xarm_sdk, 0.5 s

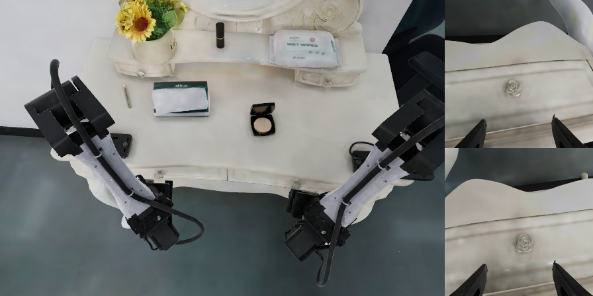R -84 -184 104, 60 10 -80, 4 99 15, 68. L -89 231 120, 61 18 -77, -11 98 15, 69. Camera -384 0 908, 47 6 -88, 9 -100 -1
right.set_servo_cartesian([-84.3, -184.2, 104.4, 169.1, 35.9, 171.4])
right.set_gripper_position(633)
left.set_servo_cartesian([-89.4, 230.6, 120.2, 169.1, 38.2, 179.3])
left.set_gripper_position(638)

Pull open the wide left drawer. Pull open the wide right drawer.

right.set_servo_cartesian([-85.4, -179.8, 104.8, 168.6, 36.6, 173.1])
right.set_gripper_position(627)
left.set_servo_cartesian([-90.0, 223.1, 103.2, 166.4, 41.2, 171.4])
left.set_gripper_position(632)
